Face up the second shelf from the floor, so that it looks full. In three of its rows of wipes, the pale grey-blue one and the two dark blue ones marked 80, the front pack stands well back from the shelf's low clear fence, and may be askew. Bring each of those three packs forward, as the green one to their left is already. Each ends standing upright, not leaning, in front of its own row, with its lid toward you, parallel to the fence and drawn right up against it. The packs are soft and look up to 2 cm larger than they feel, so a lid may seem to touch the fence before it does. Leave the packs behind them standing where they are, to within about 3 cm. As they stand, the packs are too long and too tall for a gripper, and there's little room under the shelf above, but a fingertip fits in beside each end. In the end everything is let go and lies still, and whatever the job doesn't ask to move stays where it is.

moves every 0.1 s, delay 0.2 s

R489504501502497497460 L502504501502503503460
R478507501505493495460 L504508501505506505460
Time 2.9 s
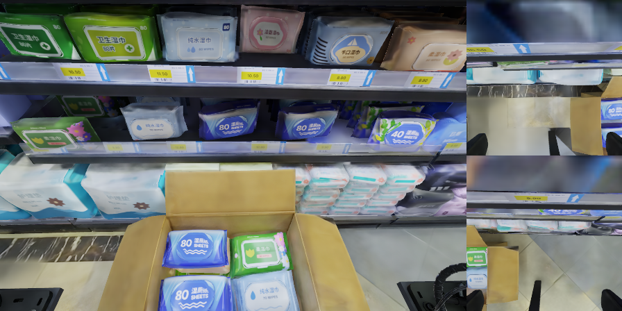C544 R609535340498590545600501503094 L389532338501588548600499500094

R459513502509488491475 L506514502509511510475
R450510503515487488495 L510511504515515515495
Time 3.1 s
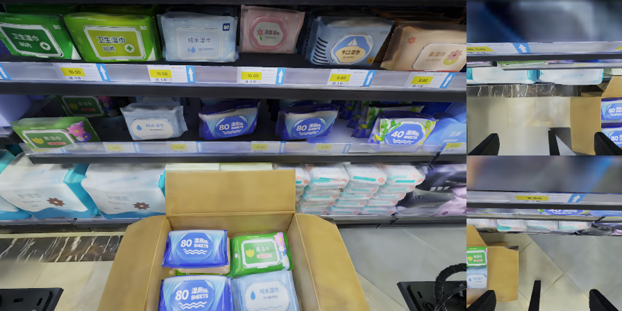C544 R606538340498590543600499507055 L389535338501588547600499499056

R445507506520486486500 L510507508519518518500
R448506510522488486500 L509505512521519520500
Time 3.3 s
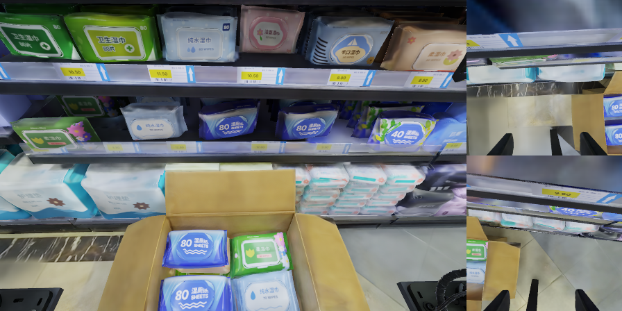C544 R599541339497590544599496516051 L391539337501588548600502494052

R449506514522490487500 L507505515522519520500
R449506516523491487500 L507505516522519520500
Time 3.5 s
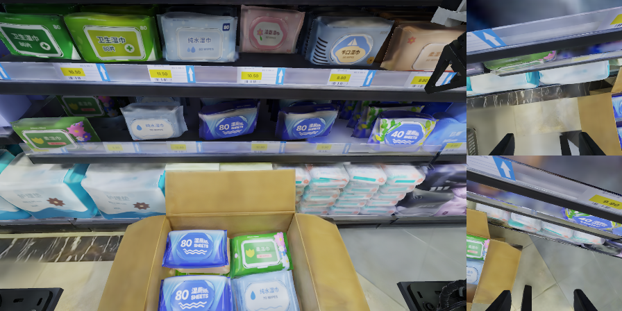C544 R585545338497586551594485531050 L394544336500584554598511483051

R448505517524490488500 L508504516523519520500
R447505517524490489500 L509502517523519520500
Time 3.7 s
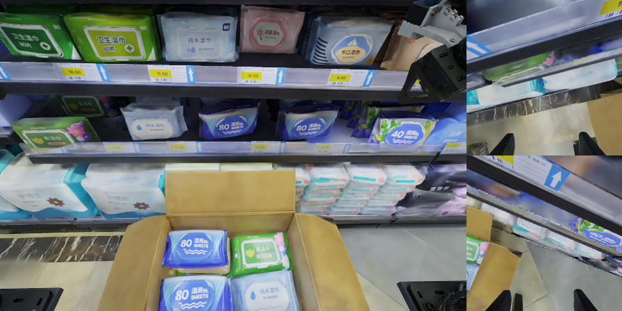C544 R575549338497582556588476540050 L396548337499580560595520475051

R446506519523490489500 L510501517523519520500
R443508520522489489500 L510500517524519520500
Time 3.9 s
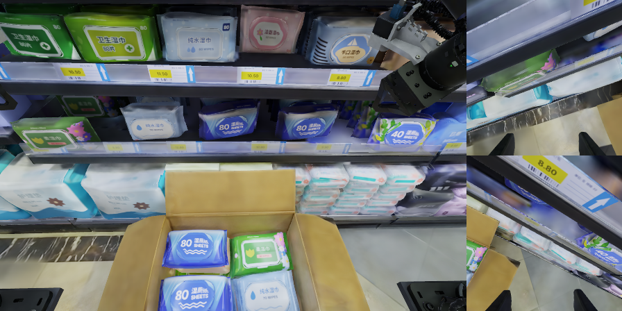C544 R566552338496577564582466546050 L397552337499576566590530467051

R441508519522488488500 L510500517524518520500
R439508517522486488500 L511500517524519520500
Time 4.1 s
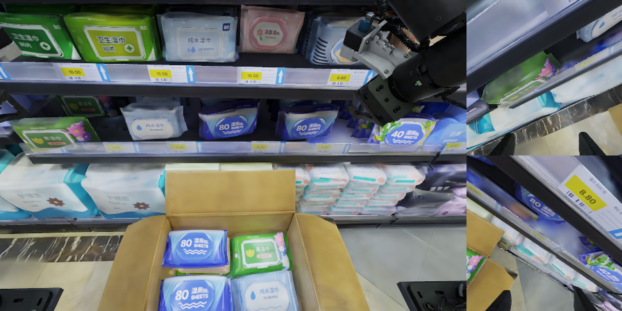C544 R556555339496572569576457550050 L399556338500571571583539461051

R437506517522485488500 L512498518524519520500
R436507516522484488500 L513498518525519520500
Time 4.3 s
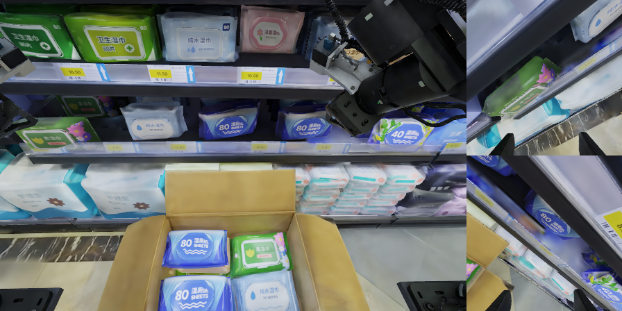C544 R546559341494567574567448553050 L401560339501565576576549457051

R435507516522484488500 L515497518525519519500
R435508515522483488500 L516496518525520519500
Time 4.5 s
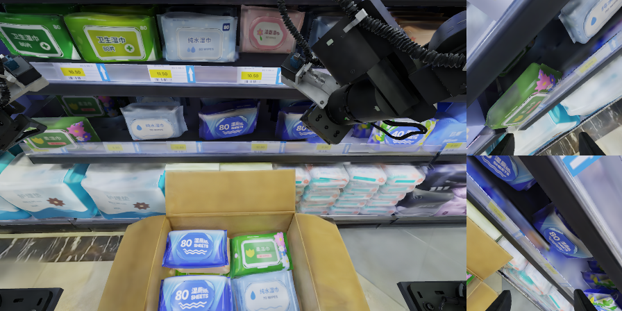C544 R535562342490562578558440555050 L403564340503560580567558454051

R434507516521483488500 L517494519526520518500
R432506516521483488500 L519493519526521518500
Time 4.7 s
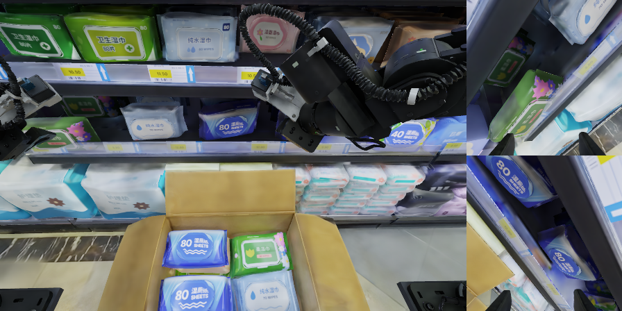C544 R525566343487556582547431555050 L404569341504556583557567452051

R430503516521482488500 L522494519526523517500
R425497517522481490500 L523495520526523517500
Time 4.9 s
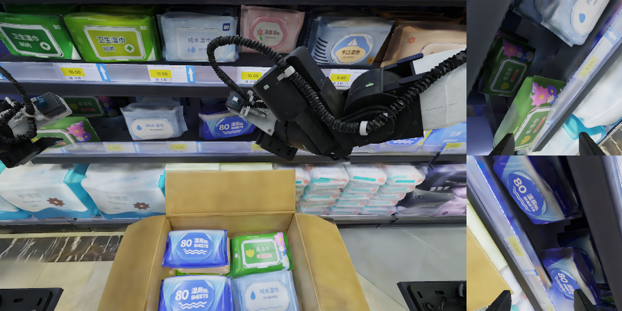C544 R518570344484553583538426555050 L405571343506551586550573453051

R424493518522481492500 L523496521526523517500
R423494518522481492500 L523496520526523517500
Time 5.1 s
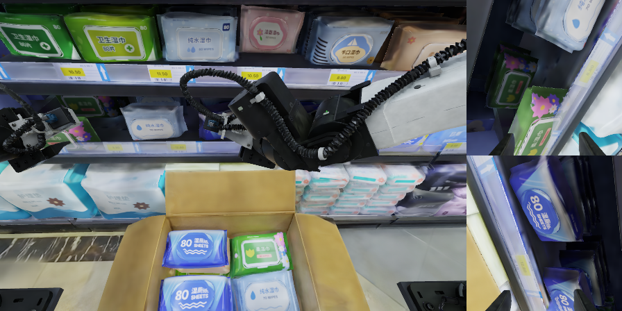C544 R505576346478548585522418552050 L408575345513544589536582455051

R424498518521480491500 L522491521528523517500
R423501516520479490500 L522489522529523517500
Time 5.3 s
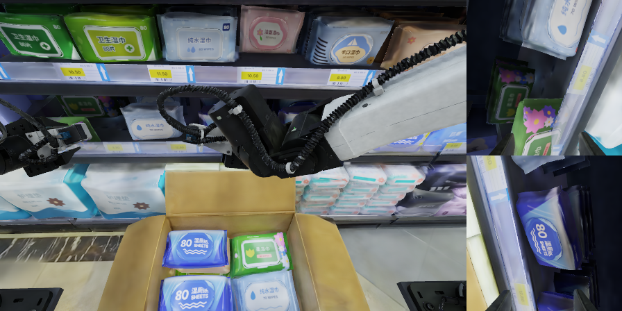C544 R497578348474544586514413548050 L410580346517542589528584454051

R429501514517480491500 L519483522530521515500
R435499511516481492500 L517481521529519514500
